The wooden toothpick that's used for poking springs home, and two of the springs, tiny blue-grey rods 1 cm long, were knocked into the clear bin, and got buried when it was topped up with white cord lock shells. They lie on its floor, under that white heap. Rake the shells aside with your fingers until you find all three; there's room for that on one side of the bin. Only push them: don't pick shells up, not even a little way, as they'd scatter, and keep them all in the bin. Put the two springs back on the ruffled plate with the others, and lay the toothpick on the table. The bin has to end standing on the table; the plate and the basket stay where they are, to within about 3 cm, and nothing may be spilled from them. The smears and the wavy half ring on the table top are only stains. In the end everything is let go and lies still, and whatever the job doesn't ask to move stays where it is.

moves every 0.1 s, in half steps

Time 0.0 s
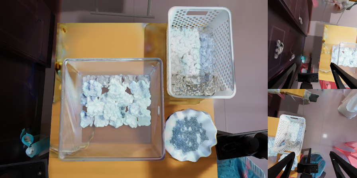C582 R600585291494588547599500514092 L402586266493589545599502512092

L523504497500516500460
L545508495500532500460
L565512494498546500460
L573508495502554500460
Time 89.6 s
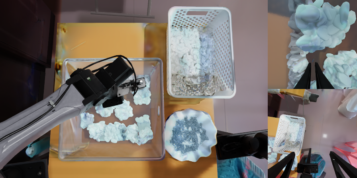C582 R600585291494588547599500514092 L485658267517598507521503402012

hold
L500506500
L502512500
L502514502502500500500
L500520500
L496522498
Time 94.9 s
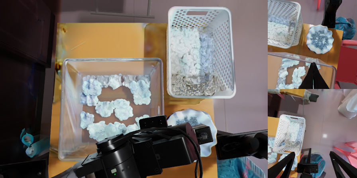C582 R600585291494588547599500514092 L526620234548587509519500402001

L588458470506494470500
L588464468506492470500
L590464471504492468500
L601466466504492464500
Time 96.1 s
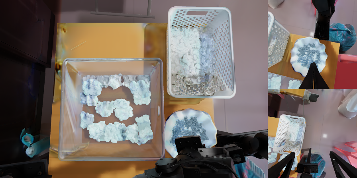C582 R600585291494588547599500514092 L549635222552585512521501402001

L513538495495496505500
L509546491495496507500
L508540487495496505500
L514524488
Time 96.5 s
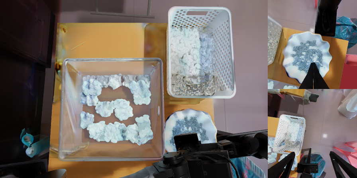C582 R600585291494588547599500514092 L549646222545589510521501402001

L514524488496496500500
L516518488
L516518488498496496500
L516514488499496494500
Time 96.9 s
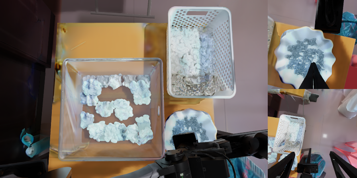C582 R600585291494588547599500514092 L549652221542590510521501402001

L517510490499496494500
L519512490499496494500
L521508492499496492500
L521500496499496490500
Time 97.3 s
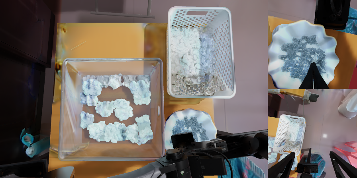C582 R600585291494588547599500514092 L548657221539592509521501402001

L522490501499498488500
L520492502499498488500
L518494504499498488500
L518492502499498490500
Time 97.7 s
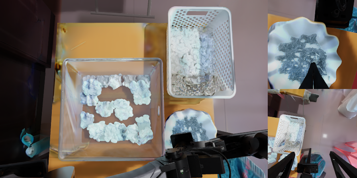C582 R600585291494588547599500514092 L547659221538592509521501402001

L522482501499498488500
L526476499502498486500
L526476499502498486500
L526476501502498486500
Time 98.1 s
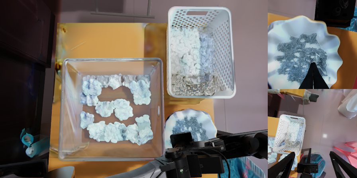C582 R600585291494588547599500514092 L548659221538592509521501402001

L522476503500498486500
L518478502499498490500
L512482499499498492500
L504486498
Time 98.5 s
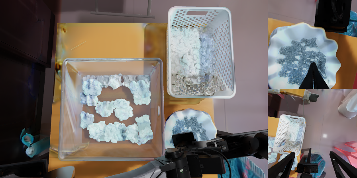C582 R600585291494588547599500514092 L550658221542590510522500402001

L504486498
L500490500
L496490498
L496490498
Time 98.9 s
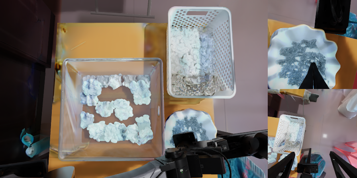C582 R600585291494588547599500514092 L550658221543590510523500403001

L496490498
L500484500
L502482500
L502484500
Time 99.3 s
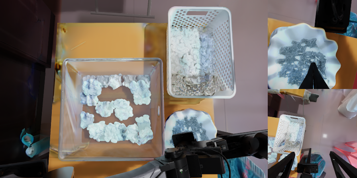C582 R600585291494588547599500514092 L550658221542590510523500403001

L502488500
L500494500
hold
hold
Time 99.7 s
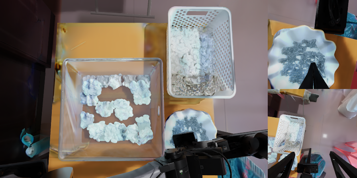C582 R600585291494588547599500514092 L550657221543590510523500403001

hold
hold
L500502500500500502516
L500500500500500502516
L500500500500500502512
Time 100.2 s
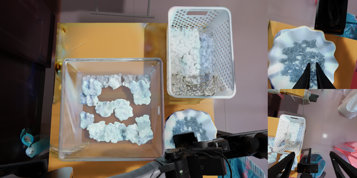C582 R600585291494588547599500514092 L551656221544589510523500403016

hold
L494508499
L492514499
L494514499
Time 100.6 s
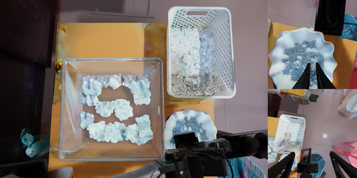C582 R600585291494588547599500514092 L551655221544589510523500403016

L496514500
L500466500502500496500
L500422498503500490500
L500388500504500484500
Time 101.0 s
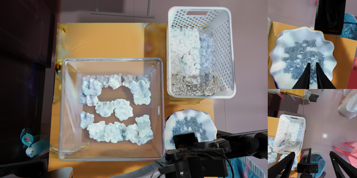C582 R600585291494588547599500514092 L550654221543590510523500403016

L502350500505500476500
L506316501508500467500
L506356503507500473500
L500364502507500475500
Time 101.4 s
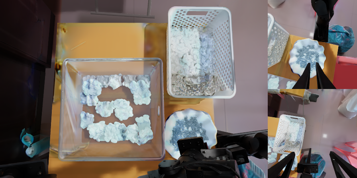C582 R600585291494588547599500514092 L551631221555583512523499403016

L498424502506500485500
L498458502505500491500
L498472502505500495500
L500480502
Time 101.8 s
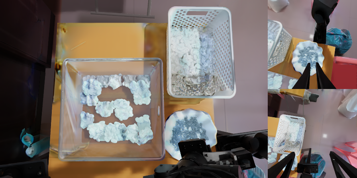C582 R600585291494588547599500514092 L551626221557581512523499403016

L500480502
L500480502
L500480502
L500482500
L502488500
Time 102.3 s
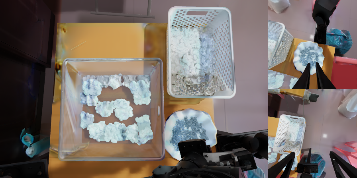C582 R600585291494588547599500514092 L550624222558580514523500403016

L504496498
L504502498
L504504497
L504504498
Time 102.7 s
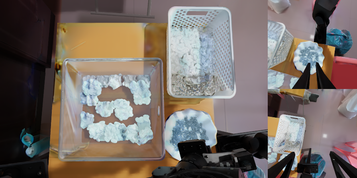C582 R600585291494588547599500514092 L550624222558581514523500403016

L506500499
L506494501
L506496501
L504496500
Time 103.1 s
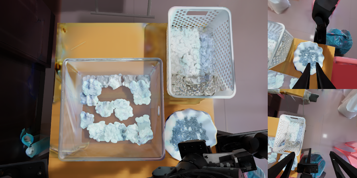C582 R600585291494588547599500514092 L550624221558580514523500403016

L504496500
hold
hold
hold
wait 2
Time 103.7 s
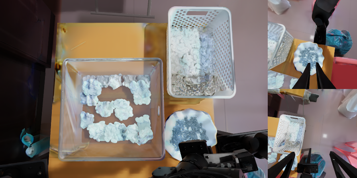C582 R600585291494588547599500514092 L551623222559580514523500403016

hold
L500506500
L498508500
L498508500
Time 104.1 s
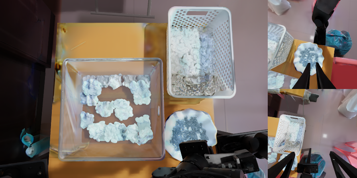C582 R600585291494588547599500514092 L551623222559579514523500403016

L498508500
L498508500
L498508500
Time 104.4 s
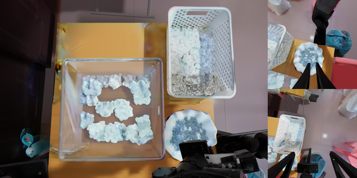C582 R600585291494588547599500514092 L551623222559579514523500403016

done
